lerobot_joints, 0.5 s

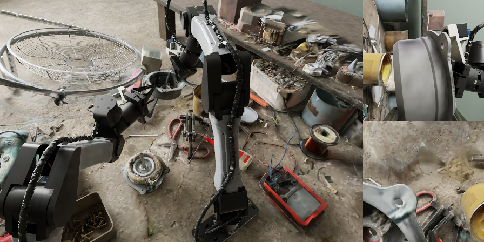R joints -24 122 124 -82 -17 -20, 427 -361 192, 27 20 -94, -1 -98 -21, 11. L joints -42 129 81 51 30 -93, 400 -242 205, 31 -95 4, 1 5 100, 52. Camera -117 3 702, 55 -38 -74, -57 -82 0
{"right_j1.pos": -23.6, "right_j2.pos": 122.2, "right_j3.pos": 124.0, "right_j4.pos": -82.0, "right_j5.pos": -17.2, "right_j6.pos": -20.0, "right_grip.pos": 12, "left_j1.pos": -41.8, "left_j2.pos": 128.8, "left_j3.pos": 80.5, "left_j4.pos": 51.1, "left_j5.pos": 30.0, "left_j6.pos": -92.6, "left_grip.pos": 55}

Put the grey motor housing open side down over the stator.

{"right_j1.pos": -23.6, "right_j2.pos": 121.8, "right_j3.pos": 123.2, "right_j4.pos": -81.5, "right_j5.pos": -17.5, "right_j6.pos": -20.0, "right_grip.pos": 47, "left_j1.pos": -41.9, "left_j2.pos": 128.7, "left_j3.pos": 80.4, "left_j4.pos": 50.6, "left_j5.pos": 29.9, "left_j6.pos": -92.6, "left_grip.pos": 11}
